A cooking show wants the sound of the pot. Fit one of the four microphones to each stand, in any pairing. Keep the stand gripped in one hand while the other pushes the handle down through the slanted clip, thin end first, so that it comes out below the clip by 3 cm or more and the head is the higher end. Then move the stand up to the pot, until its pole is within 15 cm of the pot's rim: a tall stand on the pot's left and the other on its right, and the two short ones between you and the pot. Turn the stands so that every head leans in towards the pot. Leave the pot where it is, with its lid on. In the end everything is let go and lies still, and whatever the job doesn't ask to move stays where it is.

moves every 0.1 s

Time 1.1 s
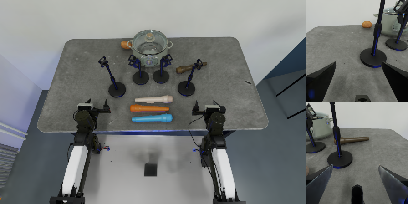C562 R567699357499527596600502501089 L419701360501529596600502498088

R499499502500501500464 L504501500498498498472
R497497504501501500464 L508501500495496495472
R497494505502502500478 L508500500493492493484
R497493506503503500495 L508497500493490491500
R497492506502504501500 L509498500492488490500
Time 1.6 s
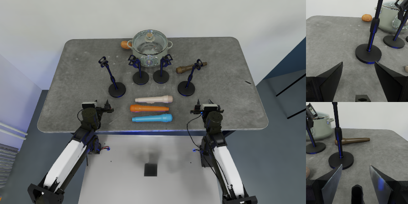C562 R565699359500527596600501500053 L424702359499540592600494503061

R497491507503504501500 L511498500491487489500
R498490507503504501500 L513500500490486488500
R497488508504504501500 L514501499489485487500
R496487508503504501500 L514502499489485486500
R496486508503504501500 L514502499489485487500
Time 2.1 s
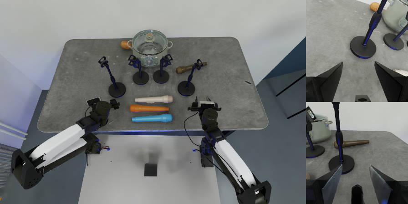C562 R562696362504525597600500496052 L433703358492557582595479524061

R497487508504504501500 L515502498488485487500
R496488508504504501500 L516502498488485487500
R496487508504504501500 L516503498488486487500
R496487508504504501500 L517504497487487487500
R495488508503504501500 L518504497487487488500
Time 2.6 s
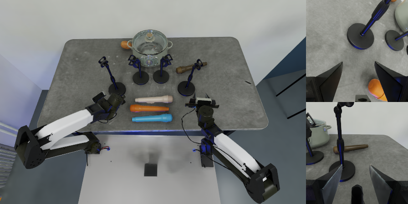C562 R560692365509522597600499491052 L442704357491574566582468548061

R495489508503504501500 L518504496487487488500
R495489509504505502500 L518504496487487488500
R495490509504505501500 L518504497487488488500
R495489509504504501500 L518504497487488488500
R495490509504504501500 L518504496487488488500
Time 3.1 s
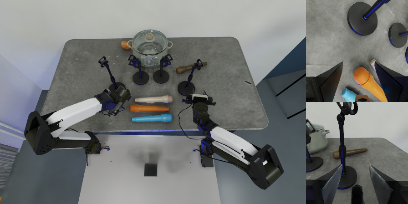C562 R557689369514519597599499486052 L452706356497588548564465569061

R495491509504504501500 L518504496486488489500
R495491509504504501500 L518504497486488489500
R494491509504504501500 L518504497486488489500
R494491509504504501500 L518504496487488489500
R493491509504504500500 L518504496487488489500
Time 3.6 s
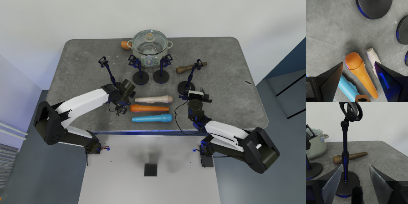C562 R554687373519515597598499480052 L462707354508595529543471585061

R493490510504505500500 L519504497486488489500
R492490510504505500500 L519503497486488489500
R493490510504505500500 L520503497486488489500
R493490510504504500500 L520504497486488489500
R492490510503504500500 L521504496486488489500
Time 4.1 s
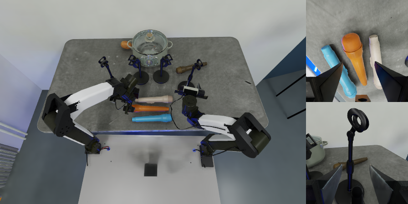C562 R550683378526509596597500474052 L473708353524597511522484596061

R493492510503504500500 L519504497487489490500
R495494509502504500500 L517504498489490491500
R497495508502503500500 L513504499491491493500
R499497507 L509505500493493495500
R500500506 L506507500494495496500
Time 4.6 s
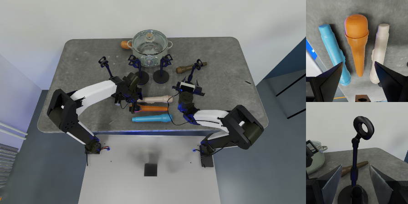C562 R547680382530506595595501470052 L481709352536593501507496600061

R501500506500501499500 L504508499495496497500
R501500506 L503510498495496497500
R500500506 L503510499495496498500
R500500506 L502509499495496498500
R499501504 L500506499496498499500
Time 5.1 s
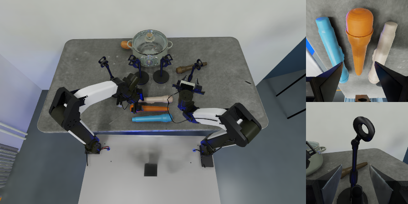C562 R548680384531505595595500469052 L483712352542591498502502600061

R499501502 L499505498
R499501502 L498504498
L498504499
L498504498
L498504498
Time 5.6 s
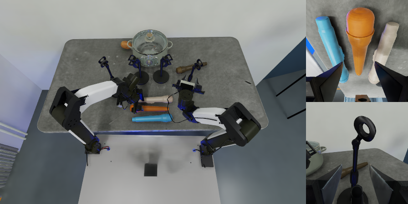C562 R548680384531506595595500469052 L483712352543590497501503600061

L498502499
L498502499
hold
hold
hold
R503501512501501501500 L501512504
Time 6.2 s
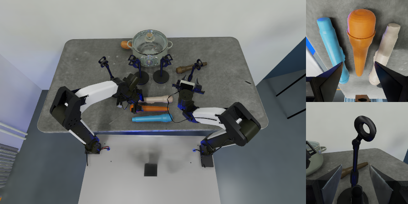C562 R548680385531506595595500469052 L483713352542591496501504600061

R507501524502502502500 L503524508
R508500527502501502492 L503529507
R507499525501500501492 L502526504
R505500519501499501487 L502517502502500500495
R503501513500499501491 L502511502502500500495
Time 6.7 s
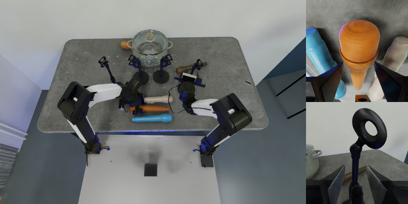C562 R552681396532505594595502467039 L483725353541591496501504600058

R501500506500499500460 L502505502502501500460
R499500502500499500463 L501502501501501500460
R499502500500500500478 L500500500500500500460
R500501499500500500491 L500500500500500500463
R500501499500500500491 L501500501500500499463
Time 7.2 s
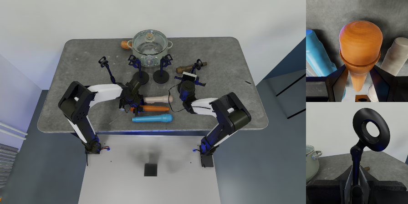C562 R552681397532504595595502468010 L483725354541591496501504600038

R500501500500500500491 L501500501501500499463
R501488500500499500491 L501486501502501500490
R501475500500498500491 L501473501504502501490
R501473504501493501491 L505465504510504503490
R502474507503488502491 L508466507514506504490
R501483510503484502491 L511469511518507505490
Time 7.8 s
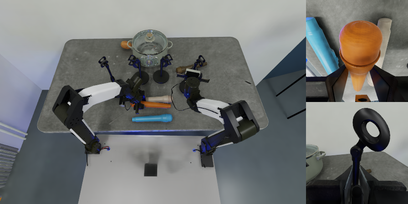C562 R553676398522508597598501478010 L486713356538592507506490599038

R501487510503483502491 L512470513519508506490
R501489510503482502491 L514470515520508506490
R501488510504481501491 L514470516520508506490
R500486510505481501491 L514471516521508506490
R499485509505481502491 L514471516521508506490
